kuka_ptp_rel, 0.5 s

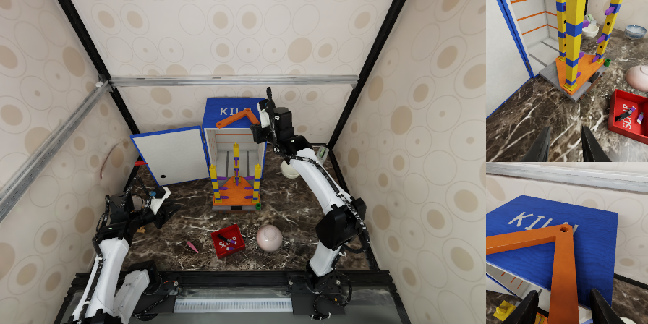R joints 23 99 103 -25 1 -1, 485 -102 376, 86 36 -37, 38 -92 0, 50. L joints 11 43 32 -32 52 38, 232 222 202, 60 -68 -42, -75 -66 0, 32. Camera -145 -36 907, 64 0 -77, -1 -100 0

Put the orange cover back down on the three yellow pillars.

R: PTP_REL {A1 -0.02, A2 -0.17, A3 -0.25, A4 0.12, A5 -0.01, A6 -0.01}
R: GRIP(51.0)
L: PTP_REL {A1 -0.13, A2 -0.11, A3 0.32, A4 0.21, A5 -0.08, A6 -0.04}
